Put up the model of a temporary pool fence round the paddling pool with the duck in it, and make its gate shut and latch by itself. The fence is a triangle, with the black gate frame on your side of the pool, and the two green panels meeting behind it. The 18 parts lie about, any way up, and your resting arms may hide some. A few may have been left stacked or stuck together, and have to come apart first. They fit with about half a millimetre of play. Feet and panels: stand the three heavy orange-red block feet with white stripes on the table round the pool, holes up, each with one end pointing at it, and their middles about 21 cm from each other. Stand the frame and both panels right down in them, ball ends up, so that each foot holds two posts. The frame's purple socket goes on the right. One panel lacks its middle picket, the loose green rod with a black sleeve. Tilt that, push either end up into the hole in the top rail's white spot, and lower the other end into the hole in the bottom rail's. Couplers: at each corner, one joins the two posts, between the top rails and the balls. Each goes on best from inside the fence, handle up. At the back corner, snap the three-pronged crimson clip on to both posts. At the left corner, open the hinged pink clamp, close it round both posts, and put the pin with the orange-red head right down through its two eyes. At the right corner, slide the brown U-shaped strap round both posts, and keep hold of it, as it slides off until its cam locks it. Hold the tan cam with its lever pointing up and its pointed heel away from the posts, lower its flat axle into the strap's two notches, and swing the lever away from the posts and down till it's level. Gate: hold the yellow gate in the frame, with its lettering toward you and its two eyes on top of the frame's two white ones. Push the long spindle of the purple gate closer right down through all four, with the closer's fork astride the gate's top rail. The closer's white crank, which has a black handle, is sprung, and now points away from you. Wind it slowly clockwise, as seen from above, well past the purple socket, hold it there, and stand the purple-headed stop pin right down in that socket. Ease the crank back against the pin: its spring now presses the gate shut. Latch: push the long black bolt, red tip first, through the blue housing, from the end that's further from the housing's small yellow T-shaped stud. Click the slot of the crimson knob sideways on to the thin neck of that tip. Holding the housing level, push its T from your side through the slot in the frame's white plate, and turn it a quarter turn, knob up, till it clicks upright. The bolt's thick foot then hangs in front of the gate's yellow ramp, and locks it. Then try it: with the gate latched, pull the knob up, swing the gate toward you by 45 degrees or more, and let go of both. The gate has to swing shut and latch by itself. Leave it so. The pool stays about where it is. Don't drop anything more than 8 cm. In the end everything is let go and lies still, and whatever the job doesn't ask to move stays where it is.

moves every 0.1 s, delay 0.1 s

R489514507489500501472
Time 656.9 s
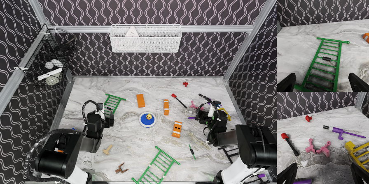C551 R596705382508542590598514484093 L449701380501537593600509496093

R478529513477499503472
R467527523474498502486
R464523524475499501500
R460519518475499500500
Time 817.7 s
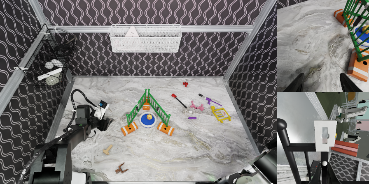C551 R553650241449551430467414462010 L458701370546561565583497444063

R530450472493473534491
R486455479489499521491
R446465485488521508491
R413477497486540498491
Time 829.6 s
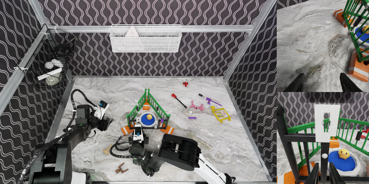C551 R498704360502501600600499498019 L458701370546561565583498444063

R499492500
R500498500
hold
R500503500
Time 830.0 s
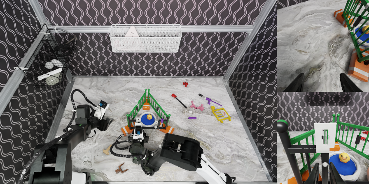C551 R497700360502500600600502498019 L458701370546561565583498444063

R500503500
R500503500
R500503500
R500502500
hold
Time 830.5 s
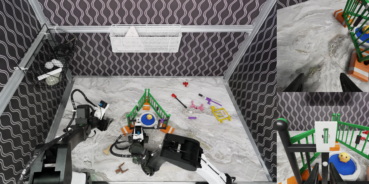C551 R497701360502501600600501498019 L458701370546561565583498444063

hold
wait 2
R504501491500502500500
R507501482500505500500
R495506470498497494500
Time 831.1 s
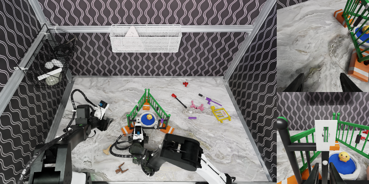C551 R498702358502501600600500498019 L458701370546561565583498444063

R482509464497489489500
R470482473497483494500
R462454485499480500500
R461429495499479506500
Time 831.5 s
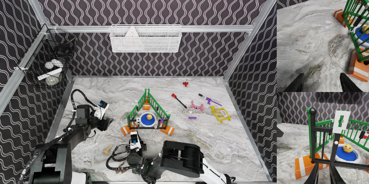C551 R491701349490504599599494510019 L458701370546561565583498444063

R460420498500478508500
R469420505500479508500
R478422512500480508500
R499434534499488508500
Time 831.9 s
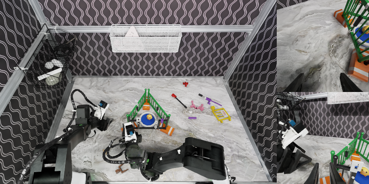C551 R481674348470501595595506530019 L458701370546561565583498444063

R516443553498494508500
R529463566496500506500
R536477568494502504500
R541485565493502503500
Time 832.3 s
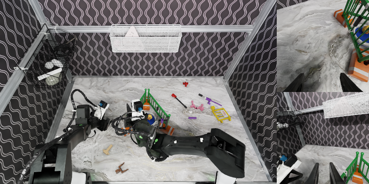C551 R491656369470499595594516530019 L458701370546561565583498444063

R544486561493502504500
R550483557493502506500
R554481554494503507500
R558480549494503508500
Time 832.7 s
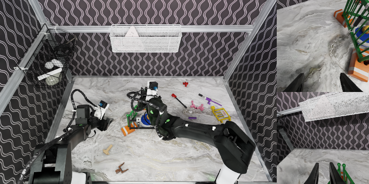C551 R510654389478507597595522520019 L458701370546561565583498444063

R561480545494503508500
R565480539493503508500
R567479535494504509500
R570480529494504510500
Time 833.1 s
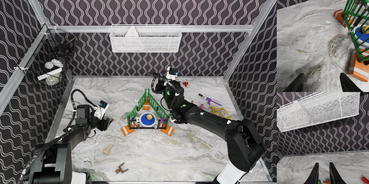C551 R531650402485512598595529511019 L458701370546561565583498444063

R571481525494504510500
R573481518494504511500
R574480513494504512500
R574479505494504512500
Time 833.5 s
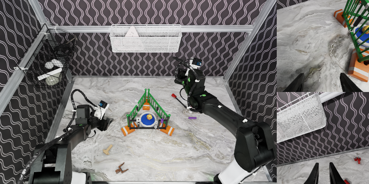C551 R561647411495520598592540497019 L458701370546561565583498444063

R575479501495504513500
R576482494494506511500
R578486489493507509500
R577495495492509502500
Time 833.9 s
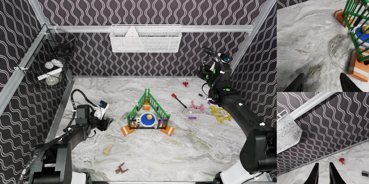C551 R590643411503527596585549483019 L458701370546561565583498444063

R576501503492510497500
R541525522488504491500
R509552538483497486500
R480577544478490483500
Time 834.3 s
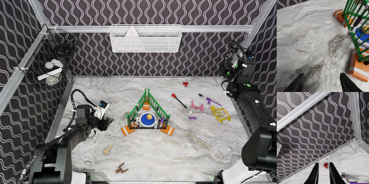C551 R609646414513535593585545471019 L458701370546561565583498444063

R471584541477488482500
R471577535480488480500
R473568532483489479500
R472567528484488479500
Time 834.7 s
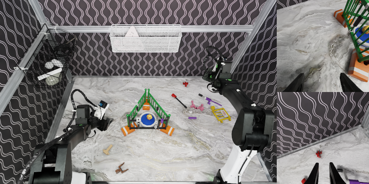C551 R598671424507554584593527474019 L458701370546561565583498444063

R471571525484487479500
R469574522486487482500
R467575521487487484500
R478563524491491489500
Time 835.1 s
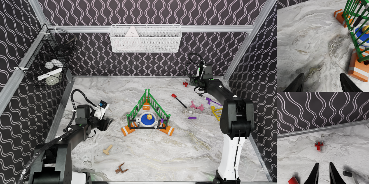C551 R585697432505568573599507487019 L458701370546561565583498444063

R490549528495495492500
R501526522499498494500
R506511514501500495500
R507503507501500496500
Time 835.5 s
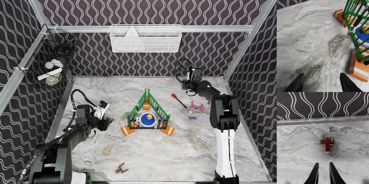C551 R580709438504572569600502492019 L458701370546561565583498444063

R507502506502500497500
R507502506501500497500
R506502506
R505502506
